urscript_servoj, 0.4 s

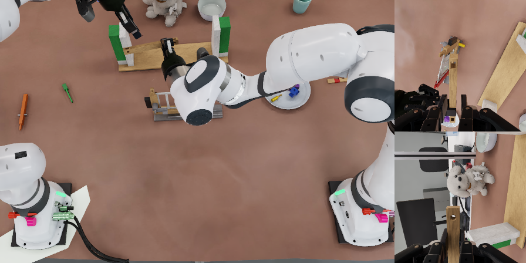R joints 48 22 18 -110 -110 129 -137, 437 106 284, 91 28 -31, -31 -3 -95, 18. L joints 12 -5 -40 -116 -28 111 -129, 440 190 343, -15 -35 -92, 90 34 -28, 24. Camera -298 -1 1232, 41 1 -91, -1 -100 -1
servoj([0.8400, 0.3828, 0.3182, -1.9214, -1.9145, 2.2523, -2.3832]) # right
rq_move(202) # right
servoj([0.2108, -0.0806, -0.7017, -2.0183, -0.4903, 1.9438, -2.2574]) # left
rq_move(188) # left

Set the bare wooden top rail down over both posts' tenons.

servoj([0.8406, 0.4032, 0.3101, -1.8849, -1.9635, 2.2900, -2.4337]) # right
rq_move(255) # right
rq_move(187) # left
